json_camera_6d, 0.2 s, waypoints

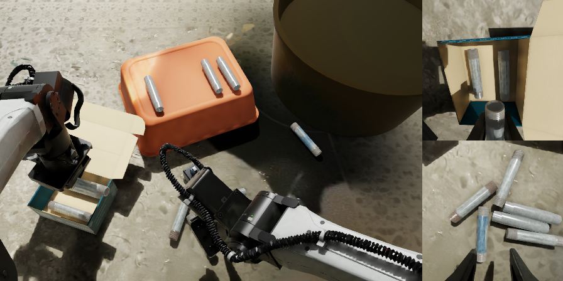R 1 158 649, -24 19 95, 82 -48 30, 38. L -277 79 668, -12 53 84, 34 -77 53, 20. Camera 720, 1 -51 -86
{"right": {"position": [0.001, 0.158, 0.649], "rotation": [-0.513, -0.857, 0.038, 0.824, -0.480, 0.302], "gripper": 0.038}, "left": {"position": [-0.277, 0.079, 0.668], "rotation": [-0.932, -0.352, 0.089, 0.343, -0.773, 0.534], "gripper": 0.020}}

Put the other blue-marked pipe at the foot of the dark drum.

{"right": {"position": [-0.012, 0.164, 0.644], "rotation": [-0.470, -0.882, 0.042, 0.853, -0.441, 0.280], "gripper": 0.039}, "left": {"position": [-0.308, 0.074, 0.664], "rotation": [-0.933, -0.360, -0.005, 0.310, -0.810, 0.498], "gripper": 0.000}}
